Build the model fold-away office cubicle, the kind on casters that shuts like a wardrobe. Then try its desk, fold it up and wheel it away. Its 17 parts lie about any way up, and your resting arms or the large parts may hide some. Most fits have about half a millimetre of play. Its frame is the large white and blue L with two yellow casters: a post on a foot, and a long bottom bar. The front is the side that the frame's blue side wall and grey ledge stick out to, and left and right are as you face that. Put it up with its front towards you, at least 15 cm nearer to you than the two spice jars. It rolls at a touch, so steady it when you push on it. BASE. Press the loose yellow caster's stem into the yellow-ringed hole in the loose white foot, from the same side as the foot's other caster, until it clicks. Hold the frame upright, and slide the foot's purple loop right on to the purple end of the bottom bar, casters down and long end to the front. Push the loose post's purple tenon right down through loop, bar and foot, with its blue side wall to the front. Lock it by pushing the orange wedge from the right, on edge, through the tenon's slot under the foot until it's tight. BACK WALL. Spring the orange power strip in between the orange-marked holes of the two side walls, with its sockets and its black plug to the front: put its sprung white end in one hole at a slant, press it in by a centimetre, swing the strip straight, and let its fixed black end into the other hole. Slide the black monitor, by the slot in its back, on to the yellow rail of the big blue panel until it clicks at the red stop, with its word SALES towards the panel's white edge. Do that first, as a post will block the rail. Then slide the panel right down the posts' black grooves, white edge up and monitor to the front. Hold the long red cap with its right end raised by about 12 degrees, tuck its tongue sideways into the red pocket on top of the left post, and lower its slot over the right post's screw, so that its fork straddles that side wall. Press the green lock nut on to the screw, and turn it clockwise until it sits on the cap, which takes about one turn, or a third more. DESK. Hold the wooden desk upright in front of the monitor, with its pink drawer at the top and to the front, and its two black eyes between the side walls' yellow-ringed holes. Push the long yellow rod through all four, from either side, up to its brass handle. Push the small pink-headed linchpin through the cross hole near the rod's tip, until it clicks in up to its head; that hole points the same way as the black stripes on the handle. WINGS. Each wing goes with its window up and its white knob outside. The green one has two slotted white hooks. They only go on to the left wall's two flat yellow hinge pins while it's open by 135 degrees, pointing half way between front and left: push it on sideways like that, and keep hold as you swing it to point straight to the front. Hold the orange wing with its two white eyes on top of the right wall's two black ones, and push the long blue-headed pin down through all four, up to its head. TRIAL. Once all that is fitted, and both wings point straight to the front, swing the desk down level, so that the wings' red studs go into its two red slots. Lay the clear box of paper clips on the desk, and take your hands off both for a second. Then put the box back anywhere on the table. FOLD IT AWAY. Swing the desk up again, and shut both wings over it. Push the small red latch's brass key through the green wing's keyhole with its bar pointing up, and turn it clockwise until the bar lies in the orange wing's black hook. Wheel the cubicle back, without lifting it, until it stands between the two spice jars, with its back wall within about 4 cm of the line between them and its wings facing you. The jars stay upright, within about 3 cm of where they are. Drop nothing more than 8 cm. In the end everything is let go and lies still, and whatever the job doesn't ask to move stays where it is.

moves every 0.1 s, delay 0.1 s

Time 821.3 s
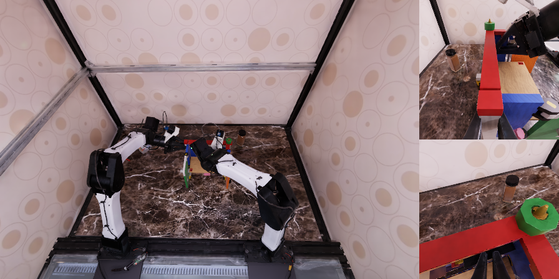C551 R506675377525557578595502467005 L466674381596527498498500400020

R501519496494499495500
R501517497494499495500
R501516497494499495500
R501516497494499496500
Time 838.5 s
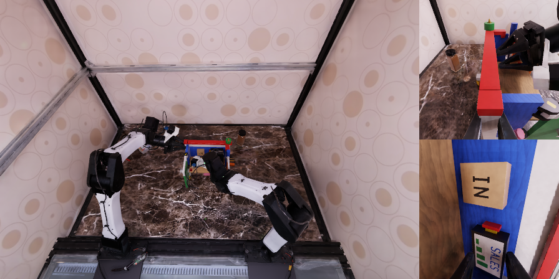C551 R501681376496541591498409541035 L466674381596527498498501400020

R479554474480484492500 L512497493500504498490
R480555474480484492500 L511497493500504497490
R480554474480484492500 L511497493500504497490
R481542482484487494500 L509498494500503498490
R482532487488489496500 L508498495499503498490
R482530488489490496500 L508498496499503498490
R487532489488492495500 L506499497499502498490
R493533490488494493500 L504499498500501499490
R498534491488496492500 L502500499
R503535492488498491500 L500500500499500499490
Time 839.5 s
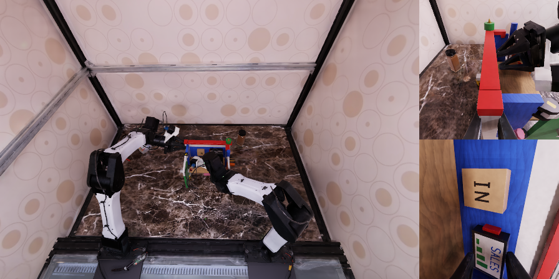C551 R501681376496541591498409541035 L466674381596527498498501400020

R508535492488500490500 L499501501
R510535492488501490500 L497501502499499500490
R510534492489501490500 L497501502
R512535492489501489500 L496501502
R515535493489502489500 L495502503
R515535493489503489500 L495501503
R517535493489503489500 L495502504
R519535493489504488500 L494501504499498500490
R521535493489505488500 L494502504
R522535493489505488500 L493502504
R522535493489505488500 L494502504
R522536493489505488500 L494502504
R521535493489505488500 L494502504
R522535493489505488500 L494502504
R521535493489505488500 L494502504
R521536493489505488500 L495502503
R521536493489505488500 L496502503
R522535493489505488500 L496502503
R522533494489505489500 L496502503
R522530495490506489500 L496502503
R522529496491506490500 L496501503
R523529496491506490500 L497501502
R523529496491507489500 L496501503
R524529495491507489500 L496501503
R525529496491507489500 L497501503
R525529496491507489500 L497501502
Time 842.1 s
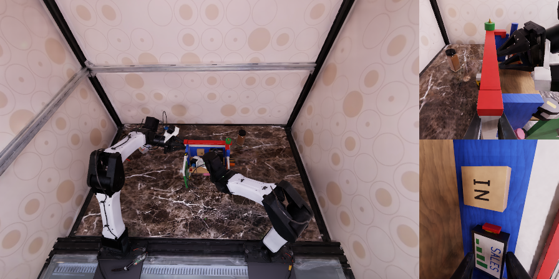C551 R501681376496541591498409541035 L466674381596526498498500400020

R524529496491507489500 L497501502
R524529495491507489500 L497501502
R523529495491506490500 L498501502
R519529494491505490500 L499501501
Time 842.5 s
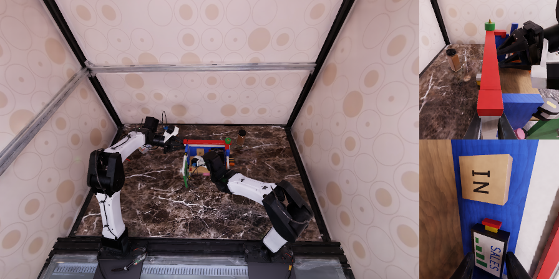C551 R503681377499541591498409540035 L465674382596526498498500400020

R517529493490504491500
R515529493490504491500
R514529492490503492500
R512529492490502492500
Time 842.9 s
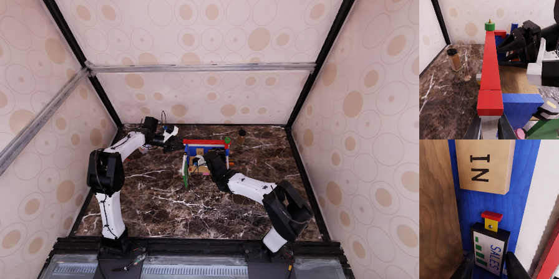C551 R505681377501540591498409540035 L465674382597526499499500400020

R512529492490502492500
R515542485485501489500 L502501499
R517555478481499487500 L503500498
R517555478481499487500 L504501498
R513554478481498488500 L505500497500501500490
R509553477480496488500 L506500496
R506553477480495489500 L508499495500502500490
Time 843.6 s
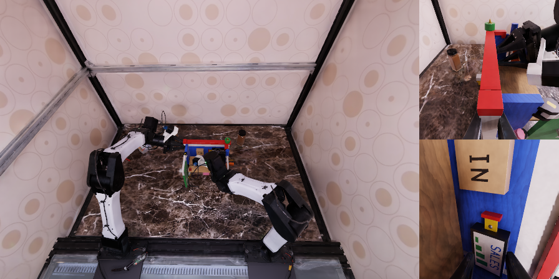C551 R504681377501540592499408540035 L465674382597526499499500400020

R502553476480493489500 L509499495
R499553476480492490500 L510499494500503500490
R495552476480491491500 L511498494500503499490
R492552475480489491500 L512498493500503499490
R488552475480488492500 L513498493501504499490
R485552475480487492500 L513498492500504499490
R483552475480486492500 L514497492500504499490
R481552475480485492500 L514497492501504499490
R478552474480484493500 L514497492501504499490
R476551474480484493500 L514497492501504498490
R474551474480483493500 L515496491501505498490
R472551473480482494500 L515496491501505498490
R471551473480481494500 L516496490501505498490
R469551472480481494500 L517496490501505498490
R467550472480480495500 L517496490501505498490
R466550472480479495500 L517496489501505498490
R466550471480479495500 L518496489501506498490
R466550471480479495500 L518496489501506498490
R466550471480479495500 L517496489501505498490
R467550471480479495500 L517496490501505498490
R467550471480479495500 L517496490501505498490
R467550471480479495500 L516496490501505498490
R467550471480479495500 L516496490501505498490
R467550471480479495500 L516496490501505498490
R467550471480479495500 L516496490501505498490
R466550471480479495500 L516496490501505498490
R464550471479478495500 L517496489501505498490
R463550471479478495500 L517496489501505498490
R462550470480477495500 L517496489501506498490
R461550470480477495500 L517496489501506498490
R460550470480477496500 L517496489501506498490
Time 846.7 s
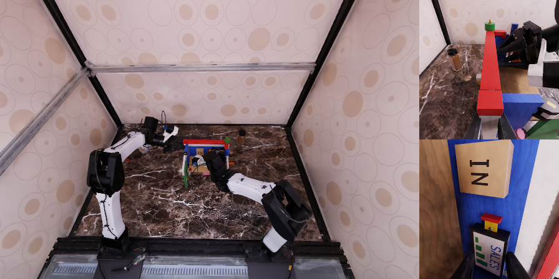C551 R504681377501540592498408540036 L465674382597526499499500400020

R460550470480477496500 L517495488501506498490
R459550470480476496500 L517495488501506498490
R459550470480476496500 L517495488501506498490
R459550469480476496500 L517495488501506498490
R459550469480476496500 L517495488501506498490
R459550470480476496500 L517495488501506498490
R459550470480476496500 L517495488501506498490
R459550470480476496500 L517495488501506498490
R459550469480476496500 L517495488501506498490
R459550469480476496500 L517496488501506498490
R457548470480476496500 L518495488501506498490
R455545470481475497500 L518495488501506498490
R456545470481475497500 L518495488501506498490
R458545469481476497500 L519495487501506498490
R459545470481476497500 L518495488501506498490
R461545470482477496500 L516495489501506497490
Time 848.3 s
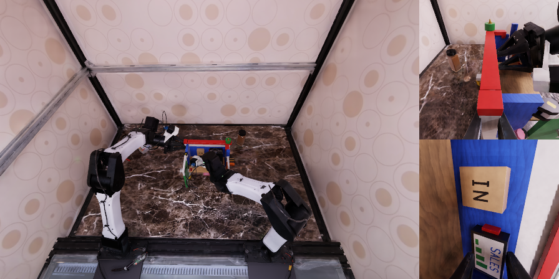C551 R501681377497540592498408540036 L466674382597526498498500400020

R460545470482477497500 L516495488501506497490
R460544470482477497500 L516495488501506497490
R460545470482477497500 L516495488501506497490
R460545470482477496500 L516495488501506497490
R460545470482477496500 L516495488501506497490
R460544470482477497500 L516495488501506497490
R460544470482477497500 L516495488501506497490
R460545470482477497500 L516495488501506497490
R460544470482477497500 L516495488501506497490
R467543473483480496500 L514496490501505498490
R473541476484483495500 L511496491501504498490
R477535480486486495500 L509497493500503499490
R481530483488488496500 L508497494500503499490
R485522487491491497500 L506498495
R488515491493493498500 L504499496500502500490
R491508494496495499500 L503499497
R493501497498497500500 L501499498500501500490
R496496498499498501500 L500499498
R497492498500499501500 L499499499500500500490
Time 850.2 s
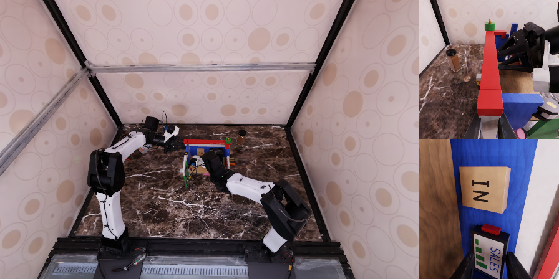C551 R501681377497540592498408540036 L466674382597526498498500400020

R497490498
R499487498
R501486493500500501500
R502485491500501501500
R501484491 L498499499
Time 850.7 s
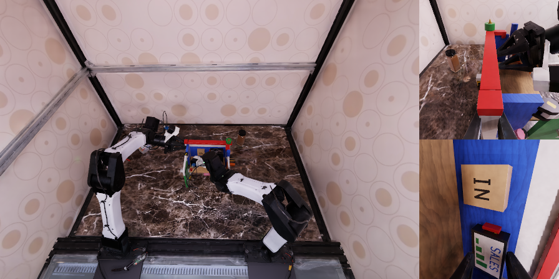C551 R503681376499542591497409542036 L466674381597526498497500400020

R499483490502501503500 L498499500
R497483489503501504500 L498499500
R497482489503501504500 L498499500
R495481488504501505500 L498500500
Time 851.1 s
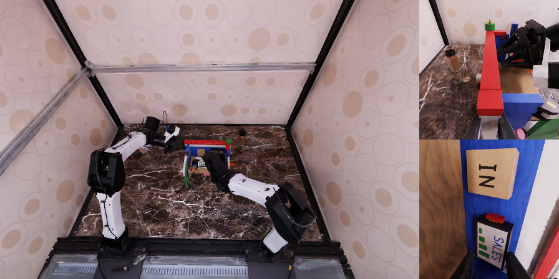C551 R506682374503544590495411545036 L466674381597526497497500400020

R492476489505500507500 L498500500
R491474492506499508500 L498500500
R490474495506499508500 L498500500
R489476497506498508500
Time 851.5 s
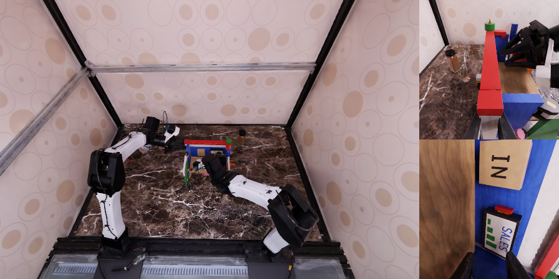C551 R507682371506545589495411546036 L466674381597526497497500400020

R488477498506498508500
R487476498507497508500
R487476499507497508500
R489477500507498508500
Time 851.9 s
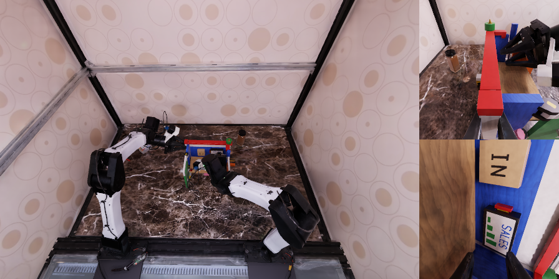C551 R506680371504544589496411545036 L466674381597526497497500400020

R492483501505499506500
R494490502503499504500
R496495502
R497496502
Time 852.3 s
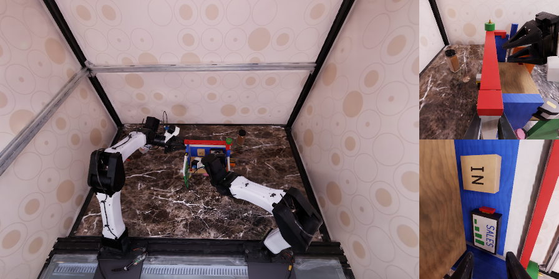C551 R504677371502541591499409541036 L466674381597526497497500400020

R498497501
R498498501
R498498501
R498498501
R499498501
hold
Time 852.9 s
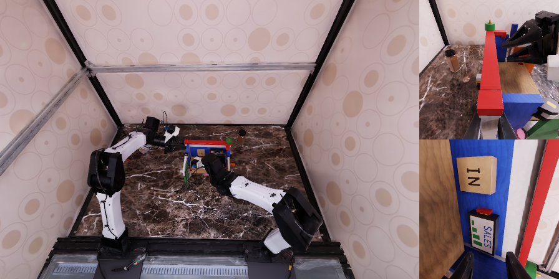C551 R504676371501540591500409540036 L466674381597526497497500400020

hold
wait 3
R502502503
R504504507500501499500
R505506510500502499500
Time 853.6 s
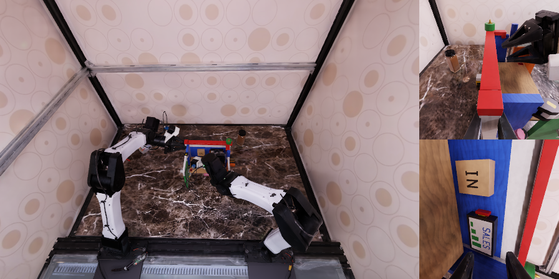C551 R503676371500541591500409541036 L466674381597526497497500400020

R506508512
R506511514
R504513513
R502513510500499499500
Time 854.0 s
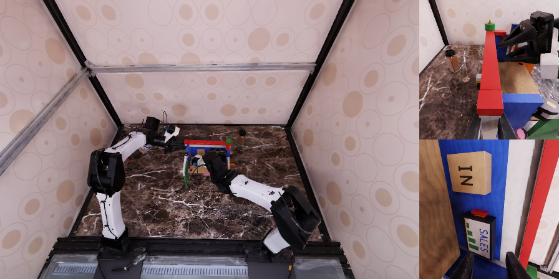C551 R505677374502540592501408540036 L466674381597526497497500400020

R501513507500497499500
R502518502497497497500
R503527498494497494500
R503536494491497492500
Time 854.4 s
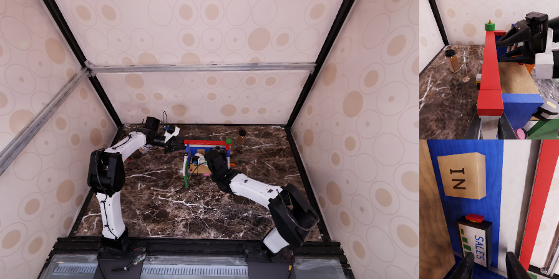C551 R504676376498539592502408539036 L466674381597526497497500400020

R504541492490497491500
R501538491490496492500
R498534491491495493500
R495527492493495495500
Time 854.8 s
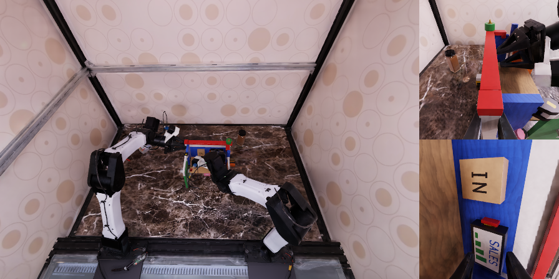C551 R503681375497543590499410543036 L466674381597526497497500400020

R493525492493495496500
R493523492494495496500
R490523492494494497500
R490516495496496498500
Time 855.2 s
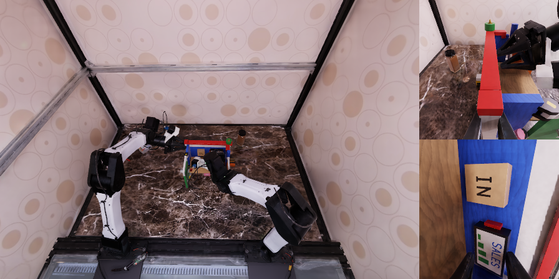C551 R502681375495543590498410543036 L466674381597526497497500400020

R491510498498497499500
R494503501501500500500
R497497503503502500500
R501494505503504500500
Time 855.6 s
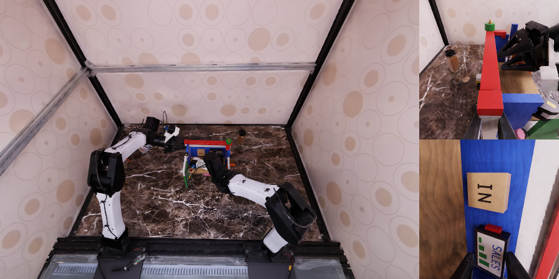C551 R500680374493542590499409542036 L466674381597526497497500400020

R506493506503506499500
R509495504502507498500
R511497503500506497500
R510500496499506497500
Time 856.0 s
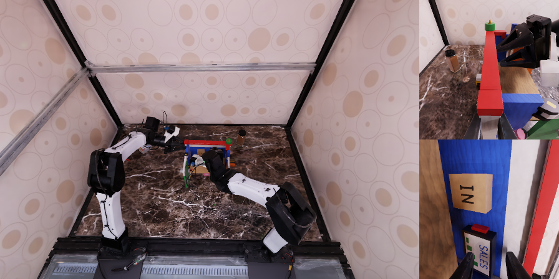C551 R501677376496539592500408539036 L466674381597526497497500400020

R509501492499505497500
R509502489499504498500
R507500488499504498500
R508502487499504498500
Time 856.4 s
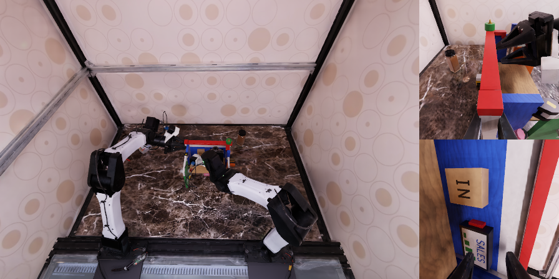C551 R502675374498539592501408539036 L466674381597526497497500400020

R508506487498504498500
R509507487498504498500
R509508487498504497500
R509510489498503497500
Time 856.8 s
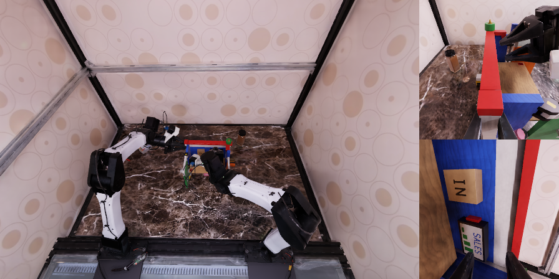C551 R502673372499538592503408538036 L466674381597526497497500400020

R509512492497503496500
R509514494497503496500
R508513494497503496500
R507512495498502497500
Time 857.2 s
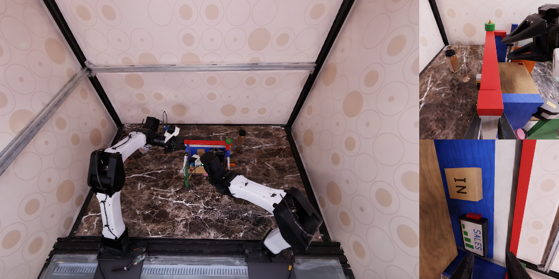C551 R502673371500538592502408538036 L466674381597526497497500400020

R507512495498502497500
R506511495498502497500
R504506497
R502502498
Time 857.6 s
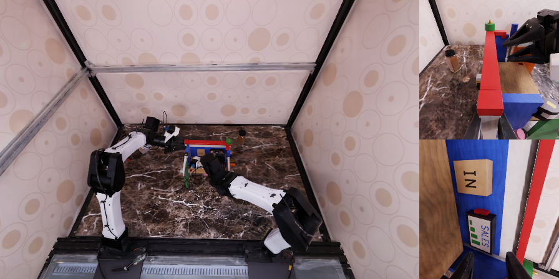C551 R503675370502540592501408540036 L466674381597526497497500400020

hold
hold
hold
hold
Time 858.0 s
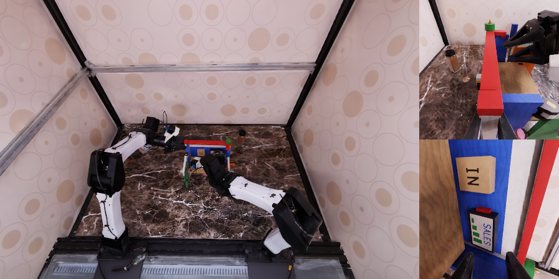C551 R504676370503540591501408540036 L466674381597526497497500400020

hold
R499496494
R499492488
R499483486
R500476487500502500500
R501467506500505499500
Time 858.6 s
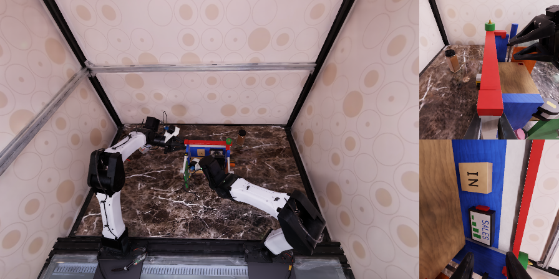C551 R503673365502540591500409540036 L466674381597526497497500400020

R500457525501507500500
R502454538502509500500
R506463542500509498500
R511470543498509496500
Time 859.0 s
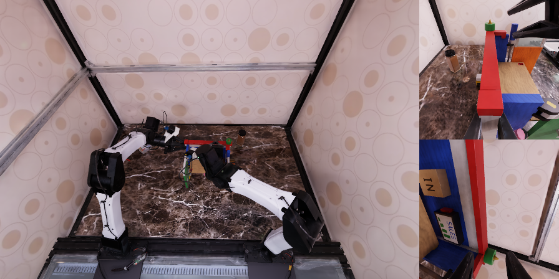C551 R502656374507537593506407536036 L466674381597526497497500400020

R512469543497509495500
R518463546498509495500
R523460549498510495500
R532462549497510494500
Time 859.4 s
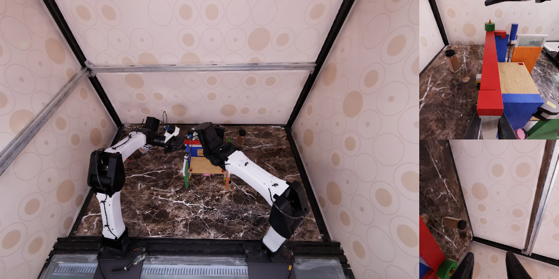C551 R506642388517535592510407534036 L466674381597526497497500400020

R537466548496510494500
R541484535491507496500
R542499524488504498500
R538511515485500500500
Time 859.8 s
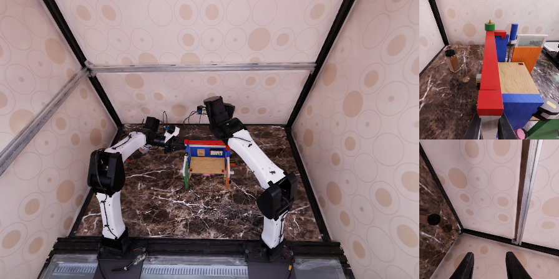C551 R520629401529536589514407533036 L466674381597526497497500400020

R529526504483496504500
R521538495482492509500
R512541491483491510500
R510538483484491512500
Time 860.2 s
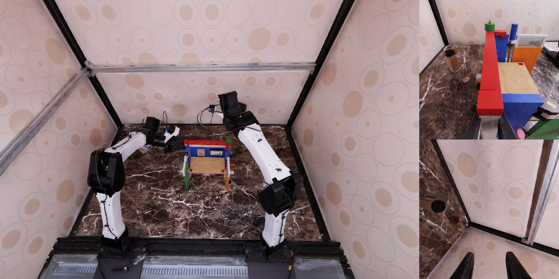C551 R530639401526552582516414549036 L466674381597526497497500400020

R509531481486491515500
R508527481488492514500
R509530481487491515500
R507533480486491515500
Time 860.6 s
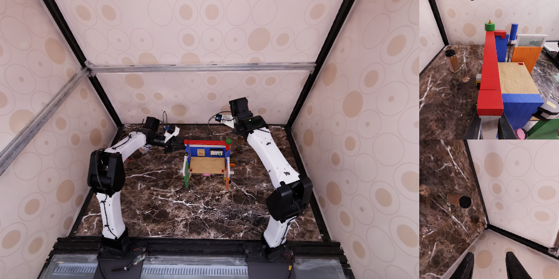C551 R534648394515564575522424561036 L466674381597526497497500400020

R506533481487491514500
R505533480487491515500
R505533479486490515500
R504529481488490514500
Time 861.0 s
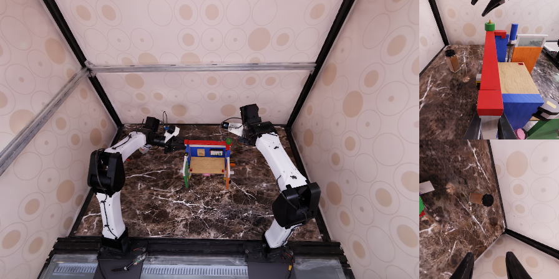C551 R539660387503576565528437572036 L466674381597526497497500400020

R504530480487489515500
R503532478486488515500
R503529479487489514500
R503531477487488514500
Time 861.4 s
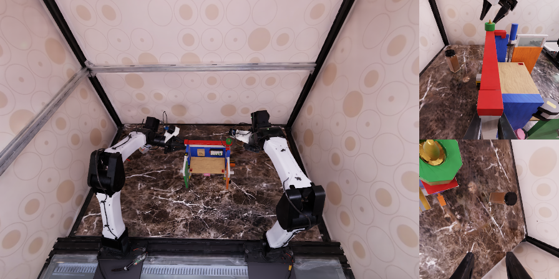C551 R543670382490584554531451581036 L466674381597526497497500400020

R503532475486488515500
R502527477488489514500
R503527476488488515500
R502530475487487516500
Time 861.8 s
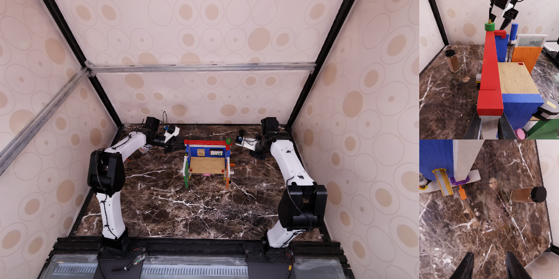C551 R547679375478588543531465588036 L466674381597526497497500400020

R501529477487488515500
R502533476485488516500
R501538474484488518500
R500536475485489517500
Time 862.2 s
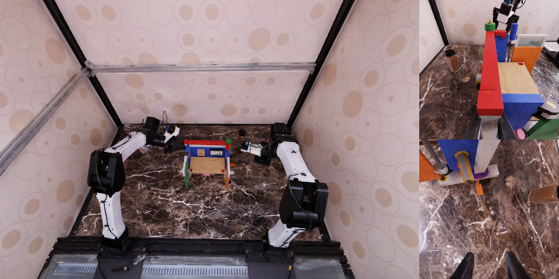C551 R550687370466589531528478594036 L466674381597526497497500400020

R499537476484488520500
R497536479484487523500
R495538488484486527500
R491534498486486529500
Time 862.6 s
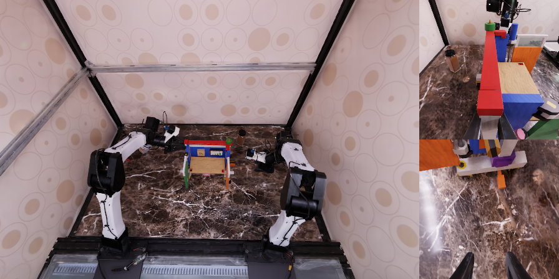C551 R553701364451586512522498598036 L466674381597526497497500400020

R484524515493487529500
R479515522497489528500
R478509523498492525500
R481503515498495521500
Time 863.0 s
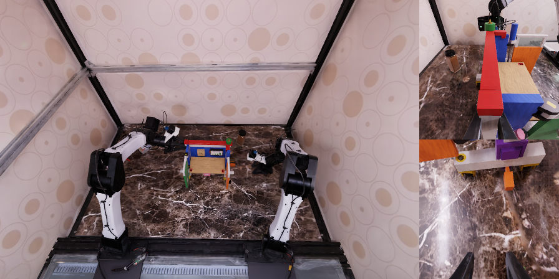C551 R551711372434575502510506599036 L466674381597526497497500400020

R481501510497496519500
R480499506496497517500
R480500507496497515500
R481501505495498514500
